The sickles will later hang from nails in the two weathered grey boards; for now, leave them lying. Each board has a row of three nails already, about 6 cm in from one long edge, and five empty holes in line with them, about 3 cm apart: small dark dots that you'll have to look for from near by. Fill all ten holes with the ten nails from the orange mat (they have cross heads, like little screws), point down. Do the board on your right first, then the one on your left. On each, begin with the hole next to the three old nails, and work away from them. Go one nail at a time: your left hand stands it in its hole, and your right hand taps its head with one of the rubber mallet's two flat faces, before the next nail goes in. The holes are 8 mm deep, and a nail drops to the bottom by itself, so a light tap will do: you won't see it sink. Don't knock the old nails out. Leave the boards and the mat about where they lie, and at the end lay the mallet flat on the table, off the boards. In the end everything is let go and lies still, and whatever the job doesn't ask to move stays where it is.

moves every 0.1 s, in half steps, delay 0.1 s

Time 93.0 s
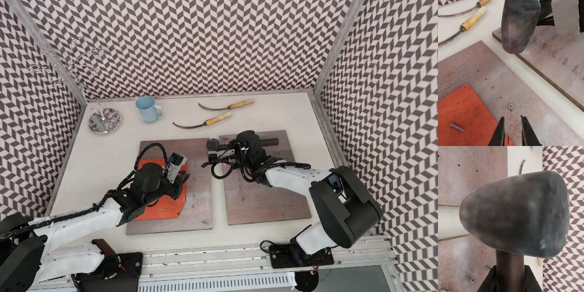C556 R501682371454556568493421560024 L465681340554556562577496436016

R404504425498468498490 L416528429440492537500
R418504431498472498490 L434538468424476528500
R437504446498478498490 L450548491415466521500
R467526472494490494490 L466562506407454515500
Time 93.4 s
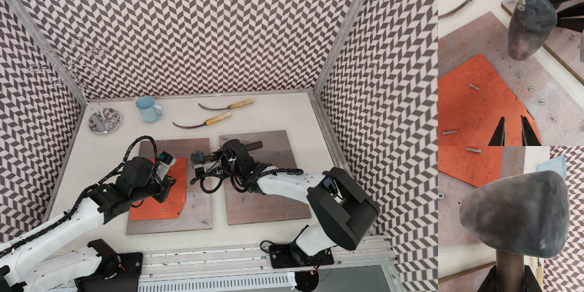C556 R487682360442556559483421558024 L456679338541577549583491445016

R487548489491496489490 L473562511407448509500
R498568496487500485490 L477550511414442505500
R502584496483500481490 L481540515418438505500
R502586494483500481490 L483538513419436508500
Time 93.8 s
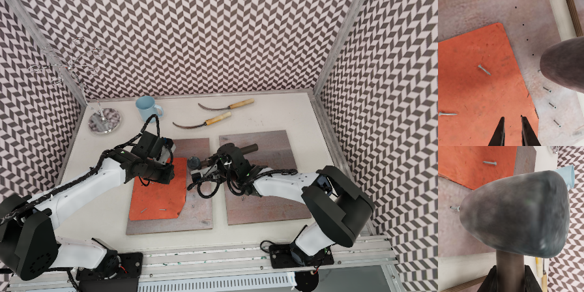C556 R486689358444561556478424561024 L453687346526594523595479475016

R504582492485500481490 L481540511417434509500
R502560494489500485490 L480540505417432511500
R506550494491500487490 L480536503415430513500
R504500496498500496490 L480532493421434514500
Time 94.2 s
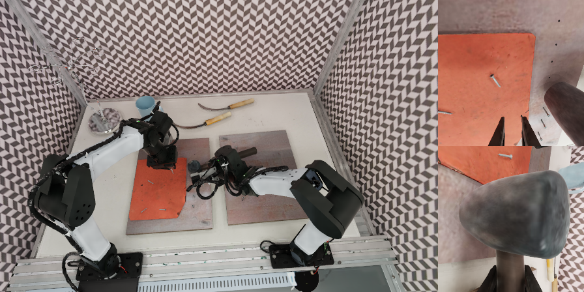C556 R485693358445563554477426563024 L453692356520598498597480513016

R500450502508502504490 L481528487425438516500
R500432502512502509490 L481522473433448514500
R500422502515502511490 L484516469441458513500
R513450523510506507490 L486512459453470511500
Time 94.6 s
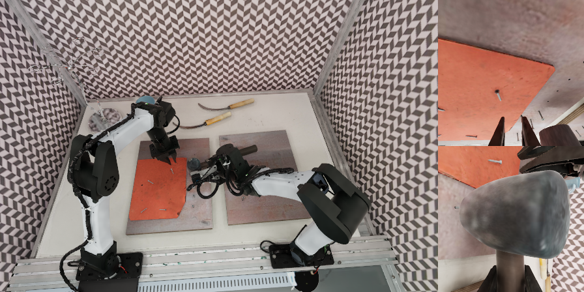C556 R485684358441557558481421559024 L452695361519596480591491540016

R530486540502512498490 L488508457464480508500
R547506563498516494490 L488506457472488506500
R558508579498520494490 L490506463476492505500
R556508579498520494490 L492508469478492505500
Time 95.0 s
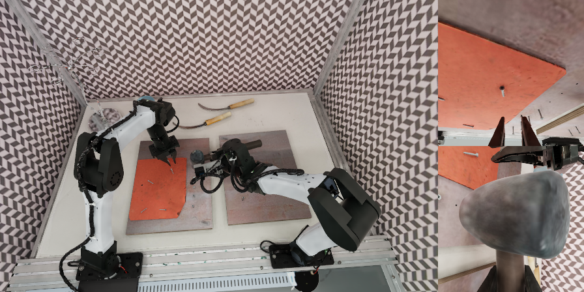C556 R492681365445555564487419558024 L451695360518595474589495545016

R548510571496516496490 L492508471480492505500
R539512558494512496490 L491510473482494505500
R533512550494510496490 L493506480488496503500
R524512539494506496490 L497502488494498502500
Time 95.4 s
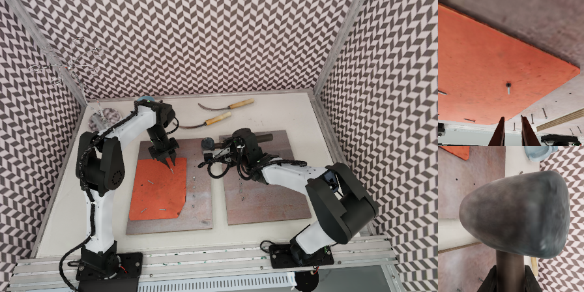C556 R500680375452555569492419558024 L450696357518593468588500548016

R518514529494504496490 L498502494
R509516519494500498490 L498502496
R501516512494500498490 L498502498
R496514508494498498490 L498502498
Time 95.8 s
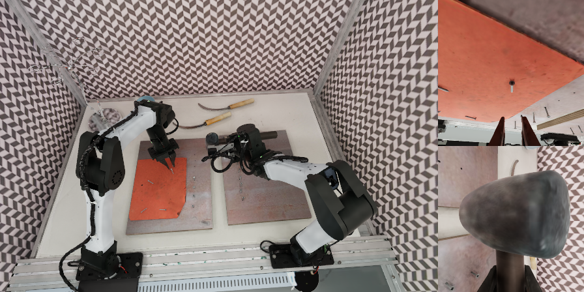C556 R503680378454555570493419558024 L450696356518593467587501549016

R496512508494498498490
R496512508494498498490
R496512508494500498490
R498512506
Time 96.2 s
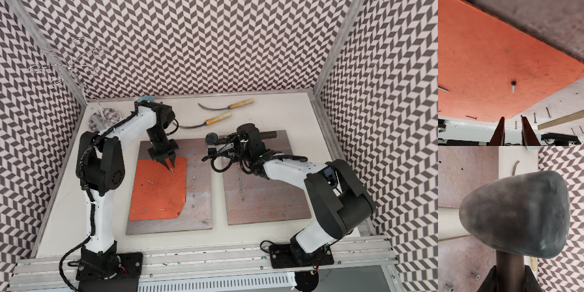C556 R502681379454555569492420559024 L450696356517592466587501549016

R502510502
R502506500
hold
hold
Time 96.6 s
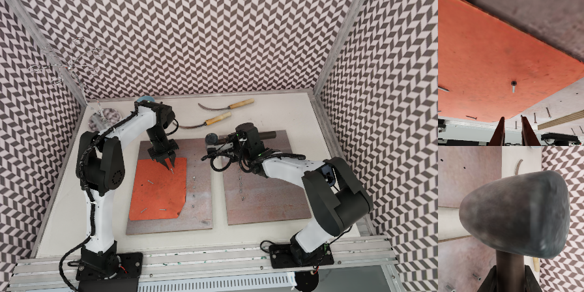C556 R502682379454557568492421561024 L450696356517592466587501549016

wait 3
L498514506
L495528512
L493540516
L493548520
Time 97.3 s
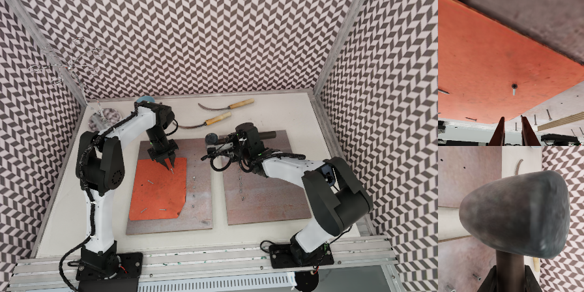C556 R502682379454557568492421561024 L450698357518593467587501549016

L495546516
L497538514
L500526508
L500520506
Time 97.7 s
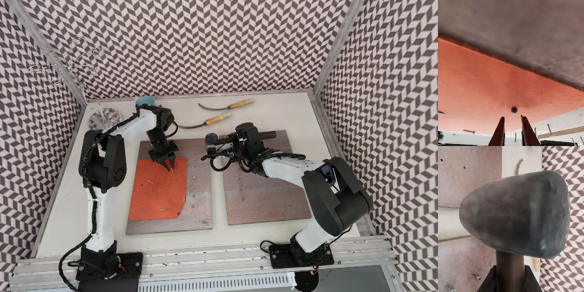C556 R502682379454557568492421561024 L449703359518592466587501550016

L498516504
L498514504
L498512502
L498512502
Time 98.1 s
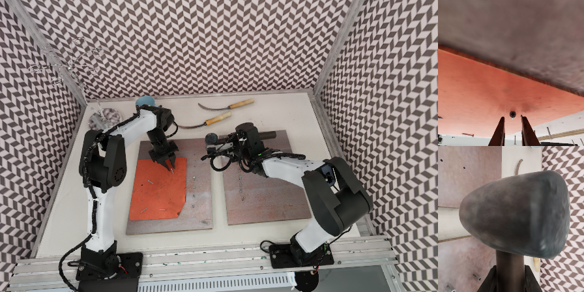C556 R502682379454557568492421561024 L449703359518593467587500549016

L498512500
L498512500
L498510500
L500508502
L500504502
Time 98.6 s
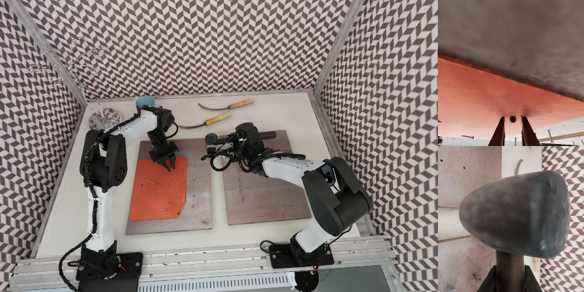C556 R502682379454557568492421561024 L449704359518592466587501549016

hold
hold
L500502502500500500484
L500500500500500500484
hold
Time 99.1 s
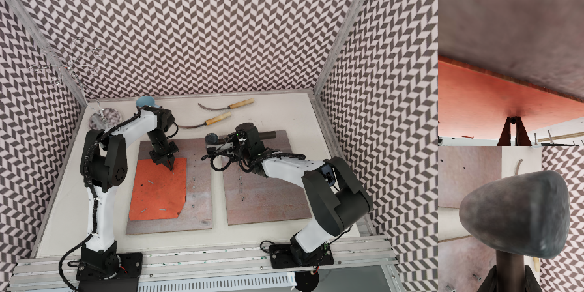C556 R502682379454557568492421561024 L449704359518592466587500549005

hold
L503478512506506498500
L505458522514510495496
L513436527535524490496
L519418519551534483496
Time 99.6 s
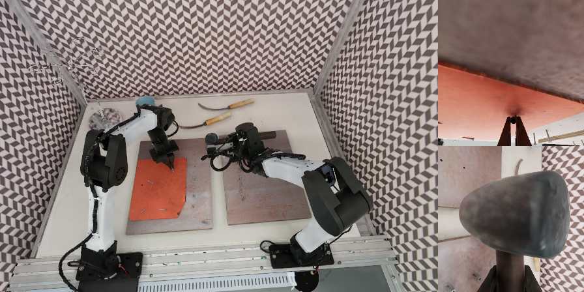C556 R502682379454557568492421561024 L449703361518594470589498545005

L525408513567544480496
L531402518579550476496
L539412524585554477496
L538428528587554479496
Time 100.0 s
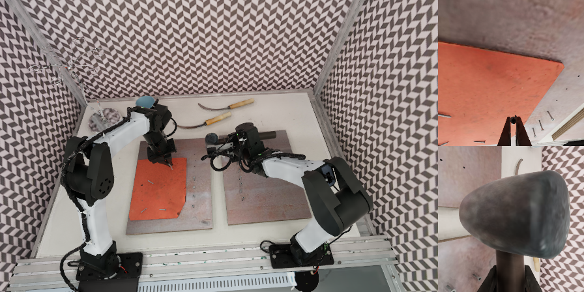C556 R502682379454557568492421561024 L451693359522597492595480522005

L538440530589552483496
L538438532593552483496
L542432538599550483496
L546424545603550484496
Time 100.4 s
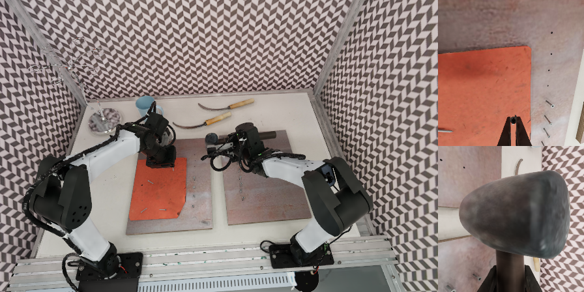C556 R502682379454557568492421561024 L453692356529594518596473489005

L548422545605546484496
L550420543607546486496
L546424537605540486496
L544424534605538486496
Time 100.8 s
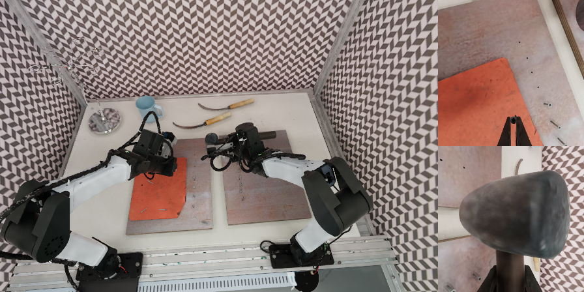C556 R502682379454557568492421561024 L456691355539581544589480458005

L544436529593532485496
L547444523585528485496
L561466515565524484496
L574486510547524485496
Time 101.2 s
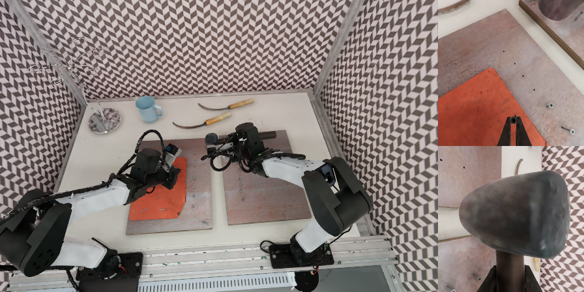C556 R502682379454557568492421561024 L460696353547566558581494441005

L570498508533520488496
L558496505525516487496
L538480506521510487496
L522476505515506491496
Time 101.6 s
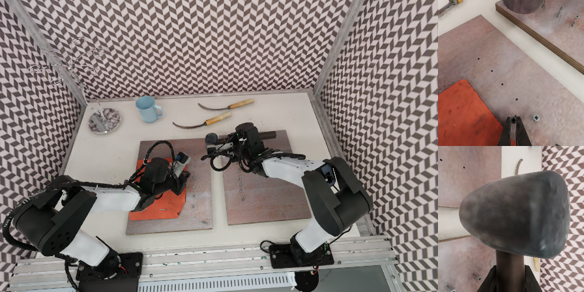C556 R502682379454557568492421561024 L468701353553561559576497435005

L514476503510504493496
L512478501510504493496
L512478501510504493496
L512476501510504493496
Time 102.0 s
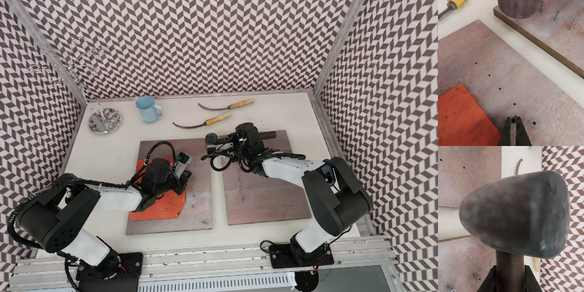C556 R502682379454557568492421561024 L468701353554560559575497434005

L510478503508504494496
L510478505508502494496
L508478504506502494496
L508480504506502494496
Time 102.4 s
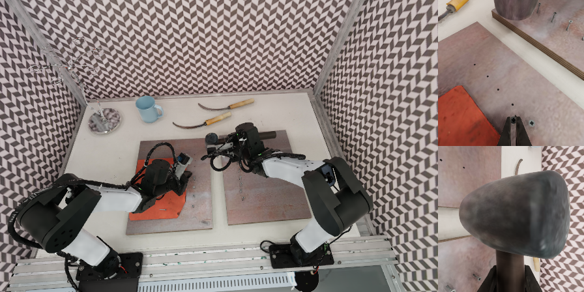C556 R502682379454557568492421561024 L469700353555558560575498433005

L504484504
L504488502
L502492500
L500496500
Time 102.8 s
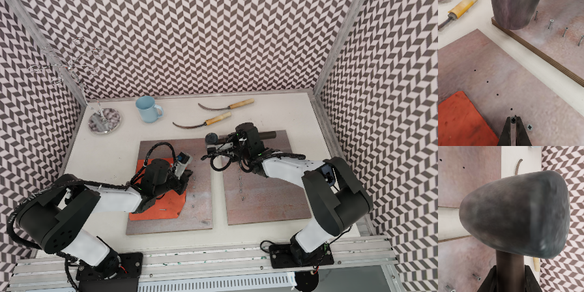C556 R502682379454557568492421561024 L470698353556556561574498433005

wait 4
L504504506
L509506513498498500496
L513508519
L515510525496498502496
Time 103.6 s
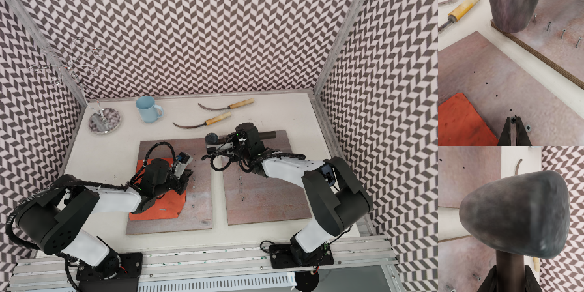C556 R502682379454557568492421561024 L470698353557556560574498433005

L513508523
L509506517
L504512508
L502516504494498502496
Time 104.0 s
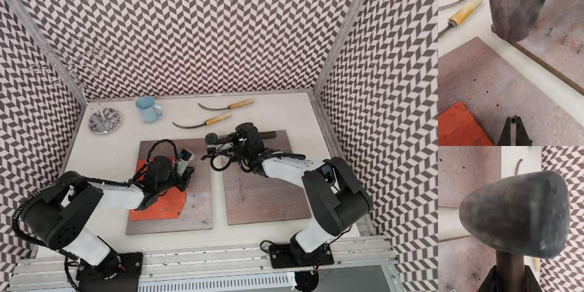C556 R502682379454557568492421561024 L472697356557555561574498433005

L502516504494498502496
L502514506
L502510504
L500506504
